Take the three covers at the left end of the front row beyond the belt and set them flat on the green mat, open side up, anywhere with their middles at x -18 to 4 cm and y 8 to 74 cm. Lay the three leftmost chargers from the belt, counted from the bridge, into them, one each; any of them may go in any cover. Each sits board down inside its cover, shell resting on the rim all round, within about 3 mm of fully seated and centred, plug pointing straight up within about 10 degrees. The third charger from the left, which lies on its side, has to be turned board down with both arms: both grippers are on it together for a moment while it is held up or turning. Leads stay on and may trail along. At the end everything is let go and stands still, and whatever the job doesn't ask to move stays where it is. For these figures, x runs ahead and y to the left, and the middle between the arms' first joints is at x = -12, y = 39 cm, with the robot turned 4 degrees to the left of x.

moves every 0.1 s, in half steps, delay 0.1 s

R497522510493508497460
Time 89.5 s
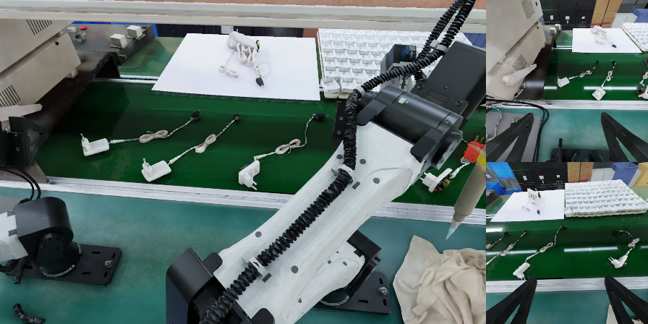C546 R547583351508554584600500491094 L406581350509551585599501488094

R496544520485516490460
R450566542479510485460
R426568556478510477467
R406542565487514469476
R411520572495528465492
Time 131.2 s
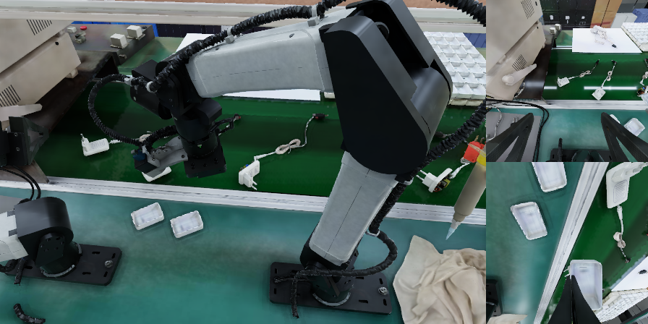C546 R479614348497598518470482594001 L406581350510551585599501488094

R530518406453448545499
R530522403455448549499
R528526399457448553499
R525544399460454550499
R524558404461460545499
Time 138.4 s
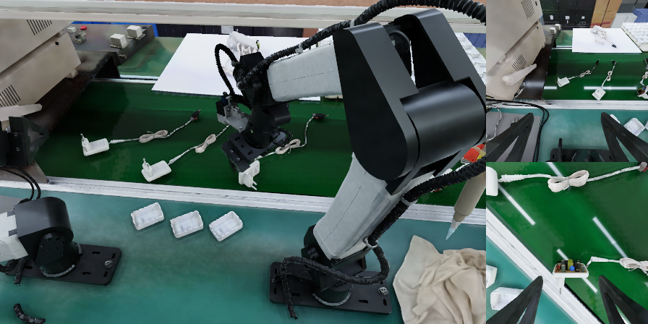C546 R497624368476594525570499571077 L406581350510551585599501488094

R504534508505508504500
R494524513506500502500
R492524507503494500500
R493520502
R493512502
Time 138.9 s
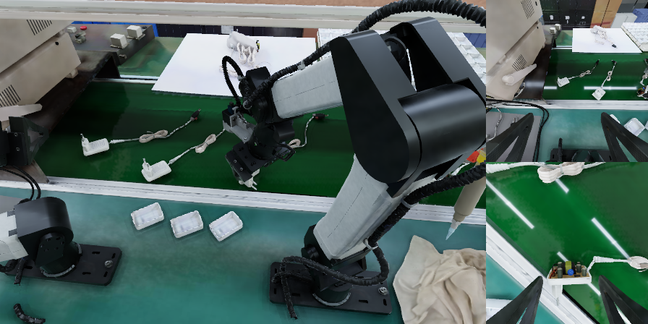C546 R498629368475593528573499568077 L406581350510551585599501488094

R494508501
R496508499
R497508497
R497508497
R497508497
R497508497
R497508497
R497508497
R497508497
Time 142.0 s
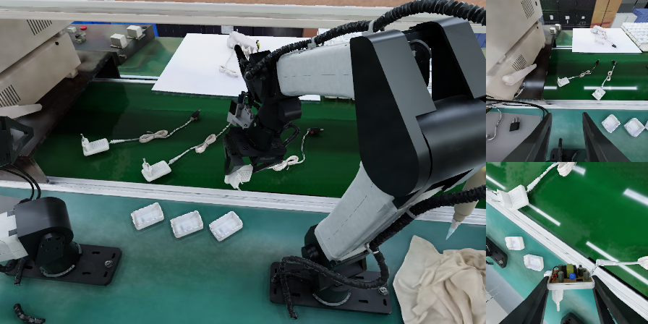C546 R492618356457590503584538539059 L406581350510551585599501488043

R472458385414554523490
R474460383413552515490
R480472388415548506490
R484480396419542501490
R488484410432534499490
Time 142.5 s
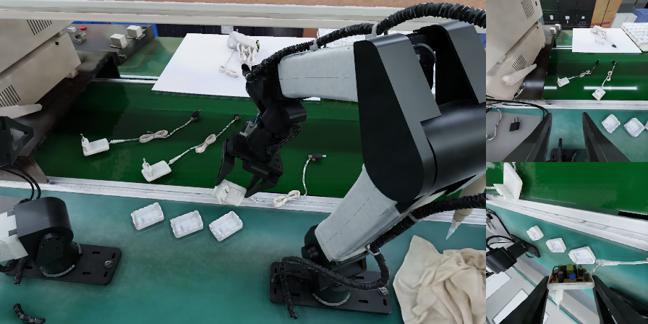C546 R489615342447583481585553494059 L406581350510551585599501488043

R492486424442528499490
R495492455464518499490
R501496483484510497490
R502494488490506500490
R499494489490504500490
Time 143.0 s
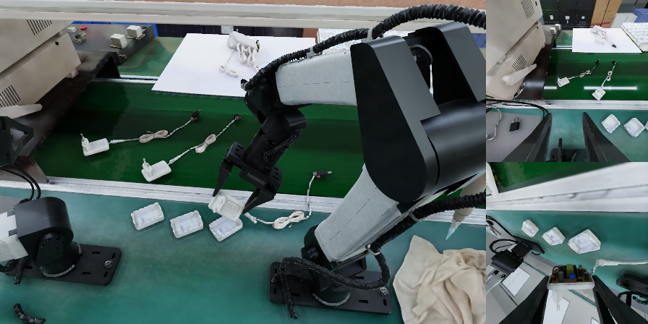C546 R488616337446580473584549476059 L406581350510551585599501488043

R500494487490504500490
R500494487490504500490
R500494487490504500490
R500494487490504500490
R500494487490504500490
R500494487490504500490
R500492487490504500490
R500494487490504500490
R500494487490504500490
R500492487490504500490
R500492487490504500490
R500494487490504500490 L502500501499502502500
R500492487490504500490 L506498502499504507500
R500492487490504500490 L512494504499510514500
R500492487490504500490 L519492508495518525500
R500492487490504500490 L531488512495526535500
R501494486490504500490 L539482516495534545500
R500494487490504500490 L544478515495538550500
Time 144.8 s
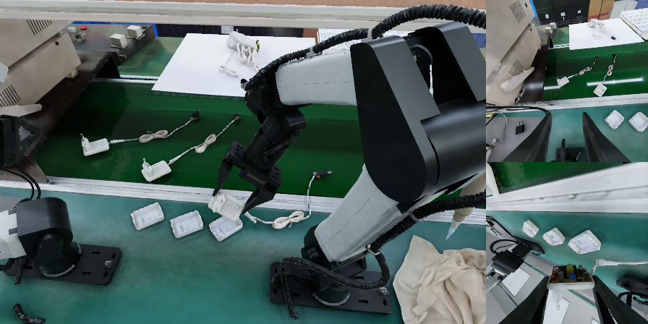C546 R488616337446580473584549476059 L409581351510555583597513480043

R500494487490504500490 L551476516496546556500
R500494487492502501490 L557476515497550564500
R500494487492502501490 L569476517496558569500
R500494487492502501490 L573478515499562574500
R500494487492502501490 L581482512499568577500
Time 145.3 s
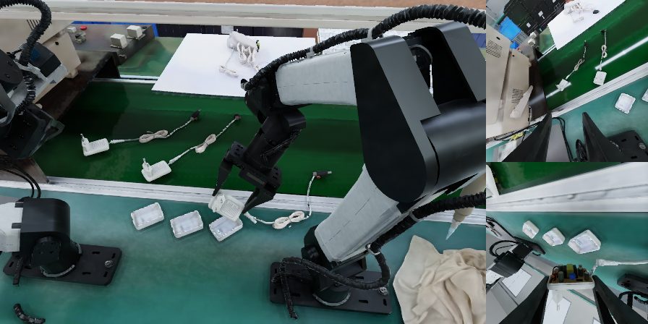C546 R488616337446580473584548475059 L421579353511564576575546452043

R500494487492502501490 L592486508498574578500
R500494487492502501490 L600488504498578581500
R500494487492500501490 L604494499499578584500
R500494487492500501490 L607500492500582585500
R500494487493500502490 L609508486500584585500
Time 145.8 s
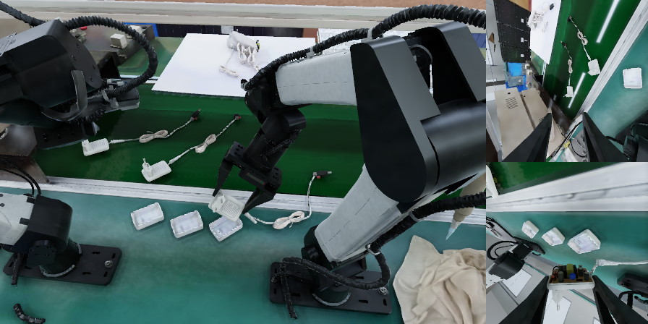C546 R488616337446580473584548474059 L439580353507572569512568428043

R499494489493500502490 L607514479502586587500
R499494489493500502490 L605518472502586587500
R499494489494500501490 L603524465502588587500
R498494490494500501490 L598530459502586587500
R498494490 L591536455503584585500
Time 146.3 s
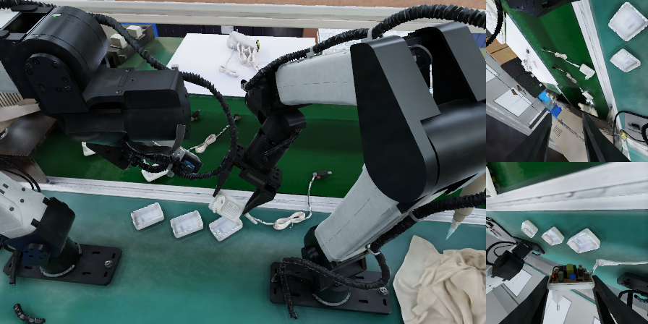C546 R488616336446580473584548474059 L460588347501575566438552441043

R499494492 L584542450503582585500
R499494492 L576546448503580585500
R499494492 L568548447503576582500
R499494492 L560548445505572579500
R499494492 L550550448505568576500
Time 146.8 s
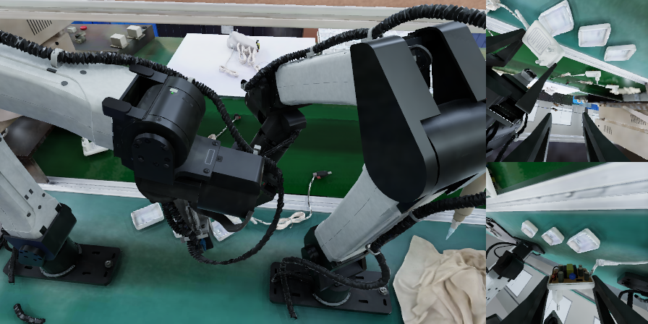C546 R488616336446580473584547474059 L476599336496574567402509483043

R499494492 L540548450506562572500
R498494496 L531544456505556566500
R497494497 L524540461505550561500
R498496499 L518534465507544555500
R497496500 L511528470507538549500
